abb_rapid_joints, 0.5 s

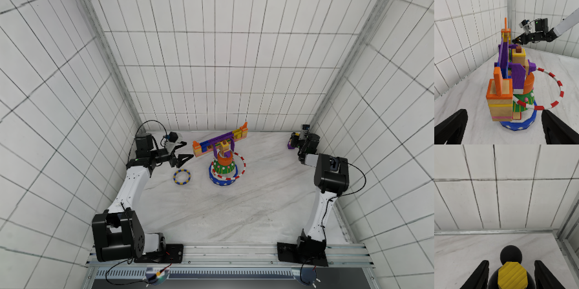R joints -9 130 81 34 -12 -3, 614 -427 111, 96 -4 -26, -4 -100 -1, 46. L joints 6 78 60 -16 63 33, 354 191 288, 47 -85 -25, -88 -48 -3, 73. Camera -129 61 893, 65 0 -76, 0 -100 0
T_ROB_R: MoveAbsJ [-8.7,130.3,80.5,34.4,-12.0,-2.6], vmax, fine, tool0;
T_ROB_R: g_MoveTo 45.8;
T_ROB_L: MoveAbsJ [6.1,77.6,60.0,-16.0,63.0,32.5], vmax, fine, tool0;
T_ROB_L: g_MoveTo 72.7;

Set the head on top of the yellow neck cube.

T_ROB_R: MoveAbsJ [-8.4,130.3,80.3,34.8,-11.5,-3.0], vmax, fine, tool0;
T_ROB_R: g_MoveTo 0.1;
T_ROB_L: g_MoveTo 72.9;
